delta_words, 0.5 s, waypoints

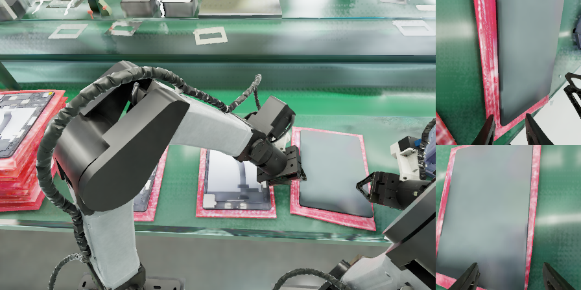R 335 518 294, -17 80 58, 95 29 -11, 66. L 167 524 331, 65 76 3, 75 -64 -15, 35. Camera 573, -3 76 64, 100 3 0

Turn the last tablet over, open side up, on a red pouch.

R right 4 down 20 tipaway 0 close 1 L right 8 down 22 tipaway 0 close 24
